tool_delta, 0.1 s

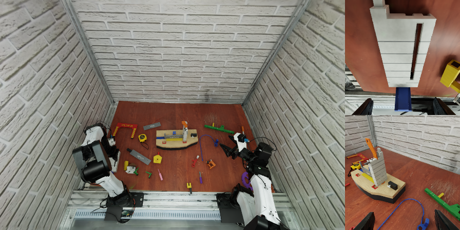R 315 703 368, -62 21 76, 77 -2 64, 76. L -370 839 309, 2 95 -30, 100 0 5, 76. Camera 915, 1 79 62, 100 -2 0

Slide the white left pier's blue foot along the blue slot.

R500500501500500500499 L492500516500494500501
